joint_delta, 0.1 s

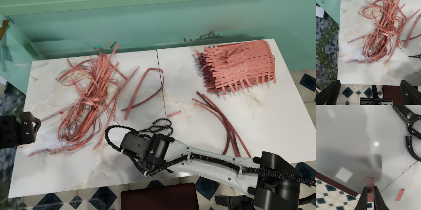R joints 62 115 86 -58 4 23, 193 31 57, 10 3 -100, 63 -78 4, 10. L joints 13 76 99 -84 5 11, 272 358 315, 48 1 -88, 2 -100 -1, 94. Camera 92 33 763, 40 -5 -92, -11 -99 0

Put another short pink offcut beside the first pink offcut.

R489406417533504529490
